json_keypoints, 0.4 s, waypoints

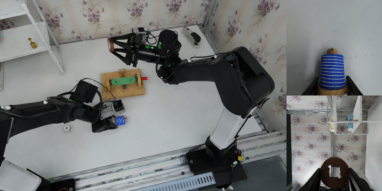R 377 -15 273, 39 91 13, 1 13 -99, 47. L 213 42 27, 0 -59 -81, -100 -3 2, 44. Camera -115 -8 712, 52 -12 -84, -21 -98 0
{"right": {"points": [331.2, -124.4, 258.0, 377.0, -19.1, 306.5, 377.9, -10.3, 240.2]}, "left": {"points": [212.5, 113.3, 123.5, 180.6, 41.5, 27.3, 244.5, 43.4, 25.9]}}

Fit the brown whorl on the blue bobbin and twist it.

{"right": {"points": [331.5, -125.7, 258.3, 379.3, -18.3, 284.5, 379.6, -15.4, 263.5]}, "left": {"points": [216.9, 103.2, 127.7, 206.7, 26.6, 35.4, 226.7, 26.5, 35.4]}}
